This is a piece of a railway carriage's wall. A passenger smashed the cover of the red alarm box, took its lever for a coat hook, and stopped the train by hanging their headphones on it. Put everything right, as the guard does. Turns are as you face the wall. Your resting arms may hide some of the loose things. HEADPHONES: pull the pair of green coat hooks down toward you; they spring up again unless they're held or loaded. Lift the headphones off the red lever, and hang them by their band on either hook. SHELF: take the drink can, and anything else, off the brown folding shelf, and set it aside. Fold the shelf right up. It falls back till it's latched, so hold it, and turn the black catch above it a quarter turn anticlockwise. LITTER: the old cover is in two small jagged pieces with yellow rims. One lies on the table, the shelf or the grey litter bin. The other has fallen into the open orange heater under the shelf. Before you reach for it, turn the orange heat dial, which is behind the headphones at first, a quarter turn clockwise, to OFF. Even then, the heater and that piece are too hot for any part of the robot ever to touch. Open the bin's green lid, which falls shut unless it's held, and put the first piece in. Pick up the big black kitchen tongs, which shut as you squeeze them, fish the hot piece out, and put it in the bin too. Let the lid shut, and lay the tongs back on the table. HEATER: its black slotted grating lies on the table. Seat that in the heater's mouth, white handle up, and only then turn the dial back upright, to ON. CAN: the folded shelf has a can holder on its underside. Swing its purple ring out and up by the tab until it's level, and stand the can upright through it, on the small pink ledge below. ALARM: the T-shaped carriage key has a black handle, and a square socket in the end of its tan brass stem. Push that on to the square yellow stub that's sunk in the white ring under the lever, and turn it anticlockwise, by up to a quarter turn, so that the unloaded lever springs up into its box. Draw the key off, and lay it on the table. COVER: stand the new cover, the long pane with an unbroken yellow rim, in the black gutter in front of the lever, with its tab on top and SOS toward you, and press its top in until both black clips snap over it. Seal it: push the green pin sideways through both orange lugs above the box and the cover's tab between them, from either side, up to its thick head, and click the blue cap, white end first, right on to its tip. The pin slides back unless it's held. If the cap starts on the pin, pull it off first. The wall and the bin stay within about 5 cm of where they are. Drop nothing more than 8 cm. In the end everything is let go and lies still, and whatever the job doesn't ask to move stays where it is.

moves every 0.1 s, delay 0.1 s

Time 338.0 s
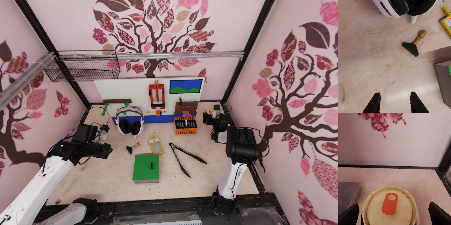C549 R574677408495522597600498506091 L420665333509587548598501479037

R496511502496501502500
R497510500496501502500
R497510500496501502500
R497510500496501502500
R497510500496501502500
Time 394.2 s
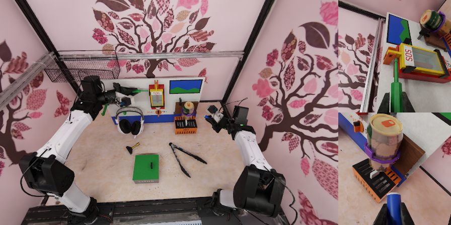C549 R553646372447546571563465569016 L461609383586515549503594466013

R461441499524481493490
R468449499522483495490
R467449500522483495490
R462446500523482495490
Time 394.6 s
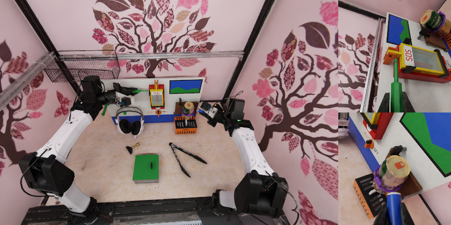C549 R543635372440541569549450572016 L461609383586515549503594466013

R448437506529478493490
R438434510534474491490
R431438517537472490490
R430441521540472490490
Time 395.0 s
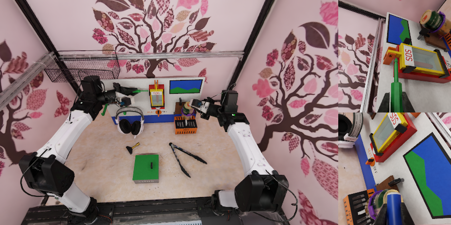C549 R528623374430533563529433568016 L461609383586515549503594466013

R432450523539473492490
R433455524539473493490
R447462518533478495490
R459466512528482497490
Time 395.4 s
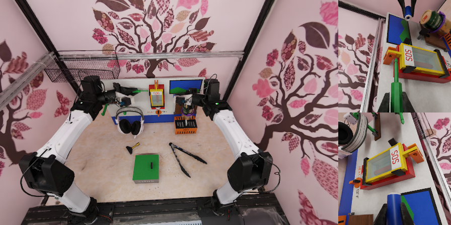C549 R507617383419526552506415553016 L461609383586515549503594466013

R477468502522487500490
R487467497518490502490
R491469494515492503490
R492471494513493504490
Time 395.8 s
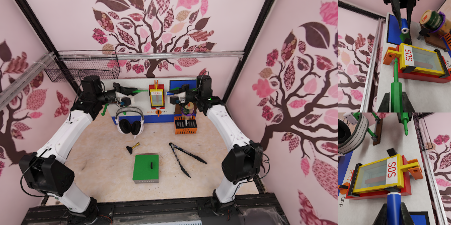C549 R501616386416525548498410544016 L461609383586515549503594466013

R492472495512494504490
R492472495511494505490
R493474495510495504490
R495479496509496503490
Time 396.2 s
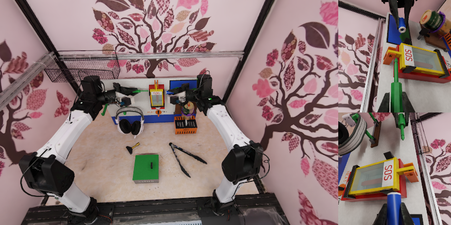C549 R500613385414522546498408539016 L461609383586515549503594466013

R497486498506498502490
R499492499503499501490
R500495500
R500497500
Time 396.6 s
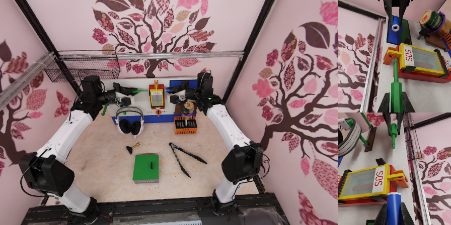C549 R499609384412517545499406534016 L461609383586515549503594466013

hold
R501503500
R501503500
R501503501
R501503501
R501503501
R501503501
R501502501
R501503501
R501503501
R501502501
R501502501
hold
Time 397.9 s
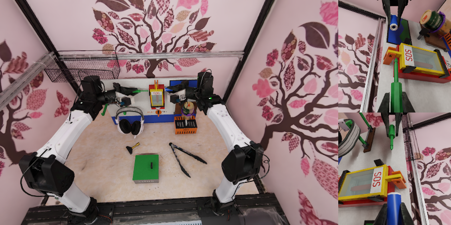C549 R499609384412516544499406533016 L461609383586515549503594466013

hold
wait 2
R497501506 L502502506
R494502513500499501490 L503503513499501501490
R491502519 L505503520
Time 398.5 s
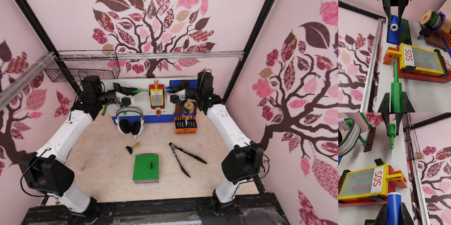C549 R499609385412517545499406534016 L461609383586515549503594466013

R489504521 L507503525
R488503518500498501490 L507506522
R491501511 L506505515
R491499507 L507503511
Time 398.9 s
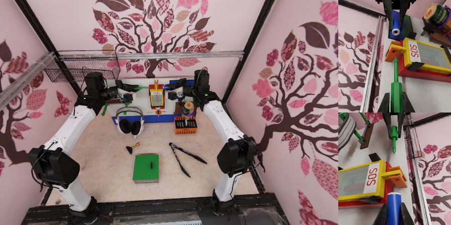C549 R496610391412517544499406534016 L462609389586515549503594466013

R491498505 L509500509500501500490
R490498506 L510500510
R491500506 L510502510
R490502505 L511503509500500500490
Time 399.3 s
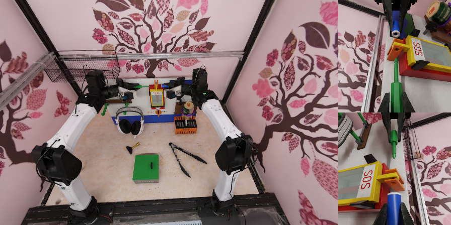C549 R494609393411516544499405532016 L463608391586515550503594467013

R489502503 L513504506
R490502502 L513503505
R493502502 L510502505
R497502502 L507502506
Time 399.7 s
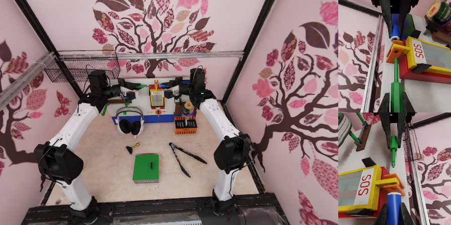C549 R492609393411516543499405533016 L465609392586515549503594467013

R498502503 L505501506
R498502503 L505501505
R498502502 L505501504
R498502502 L504500502
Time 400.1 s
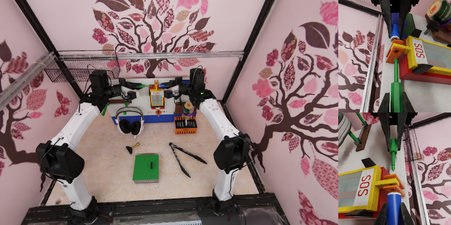C549 R492609393411516544499406533016 L465610393586515550503594466013

R498501501 L502499501
L500498500
hold
R500498500
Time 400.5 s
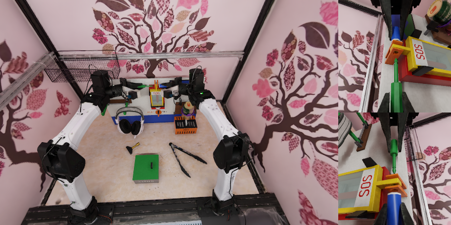C549 R491610394411516543499406534016 L466610393586515549503594466013

hold
hold
hold
hold
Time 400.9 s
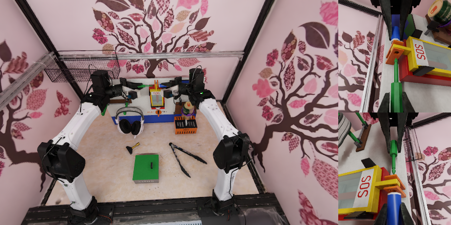C549 R491610393411516543500406534016 L466610393586515549503594466013

R500501500 L501500499
R499501500 L503500499
R499502500 L504501499500501500490
R498503500 L505501498
R498503500 L504501499
R498502500 L503501499
R499503500
R499503500
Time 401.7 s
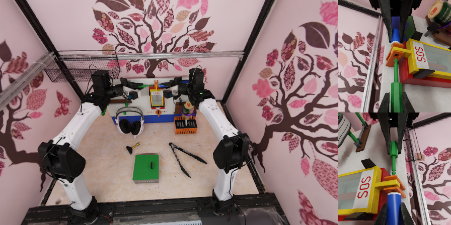C549 R491610393411516543500406533016 L467609393586515549503594467013

R499503500
R500504500
R500504500
R500503500
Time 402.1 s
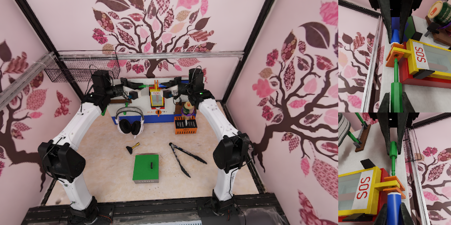C549 R490610393411515543500406533016 L467609393586515549503594467013

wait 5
R500499499 L501501500
R501498500 L503501500
R501498499 L507501500
R501498500 L509501500
R501498499 L512501501500501499490
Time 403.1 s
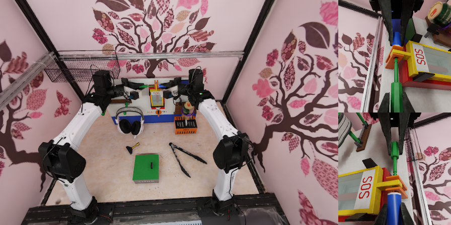C549 R491611394411516543500406533016 L469609393586515549503594467013

R501498499 L514500502
L516499502
R501498499 L518499501
R501498500 L518499501
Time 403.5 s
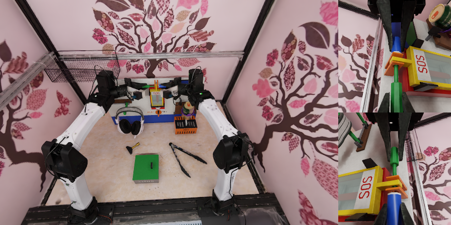C549 R491611394411516543500406533016 L473610393586514548503594467013

L517499501
R501498499 L516499496500502500490
L518500492499504500490
R497499497500498500490 L520500488499507499490
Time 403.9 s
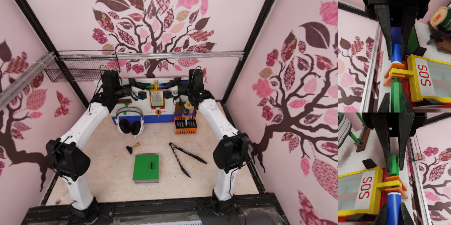C549 R490610393411516543500406533016 L477610394586514548503594467013

R493499494500497501490 L525500484499509499490
R487498490500495501490 L529500480500511499490
R482498486500492501490 L533500477500514499490
R483499487500493501490 L530500477499513499490
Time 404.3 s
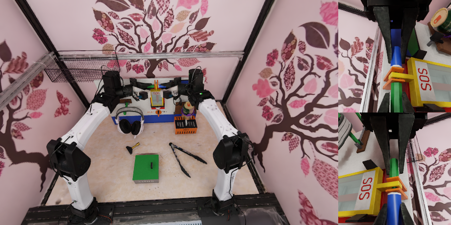C549 R490610393411516543500406534016 L478610393586514549503594467013

R481498484500491501490 L532500476500514499490
R478498482500490501490 L534500474500515499490
R475498480500489501490 L536500473500516498490
R474498479500488502490 L537500472500516498490
R471498477500487502490 L537500472500516498490
R469498475500486502490 L536500472500516498490
R467498473500485502490 L536500472500516498490
R467498473500485502490 L537500472500516498490
R467498473500485502490 L536500472500516498490
R467498473500485502490 L536500472500516498490
R467498473500485502490 L536500472500516498490
R467498473500485502490 L536500472500516498490
R467498473500485502490 L536500472500516498490
R467498473500485502490 L536500472500516498490
R467498473500485502490 L536500472500516498490
R467498473500485502490 L537500472500516498490
R471498476500487502490 L532500476500514499490
R475498480500489501490 L528500479500513499490
R483498487500493501490 L519499486500508499490
R492498494501497500490 L509499494500504500490
R495498497501499500490 L506499497500502500490
R498498500501500500490 L502499500500501500490
R498499499501500500514 L503499499500501500514
R498498499501500500512 L503499499500501500513
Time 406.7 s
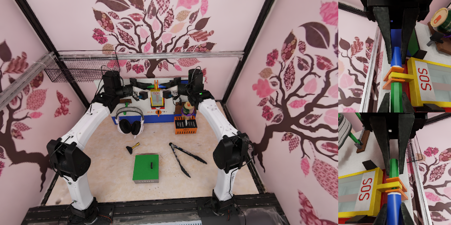C549 R490610393411516543500406534017 L478610393586514549503594467013

R498498499501500500510 L503499499500501500510
R498499499 L501499500
R498499499 L500499500
R498498499
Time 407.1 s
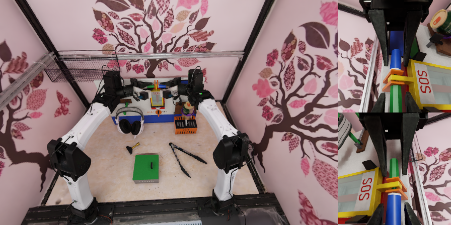C549 R490610393411516543500406534027 L479610393587514548503594467024

R504498496500499500500 L495498497
R510498493 L489497494
R521496487 L480495487
R529494480 L471494480
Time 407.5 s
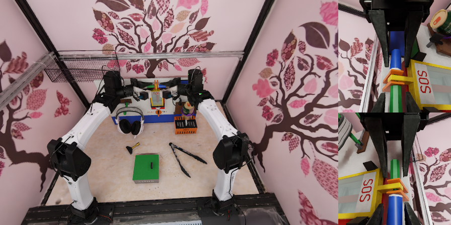C549 R490611393411516543500406534027 L479611393587514548503594466024

R537491472500499499508 L463489470500501500509
R536491468500498499508 L463488465500502501509
R524493472500497499500 L474488468501502501505
R518495473500496500511 L481488469502503500512
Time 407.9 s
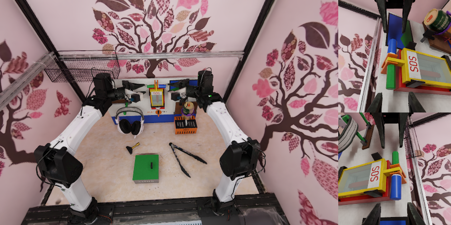C549 R500609388412517544500406535034 L470610389586515549504593464032

R514499477500497499511 L485493471501503500512
R514502478499497499506 L484496474500502501507
R514500480 L485494476
R512498482 L487493477
